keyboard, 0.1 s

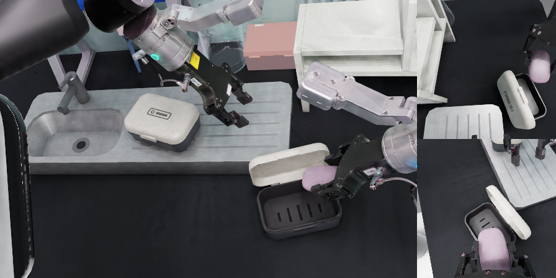R 36 622 404, -58 75 32, 48 0 88, 45. L -83 606 537, 49 87 -8, -16 0 -99, 41. Camera 760, -17 77 61, 98 22 0

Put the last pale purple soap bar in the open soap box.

R> d1 r1 w1 x45 L> x1
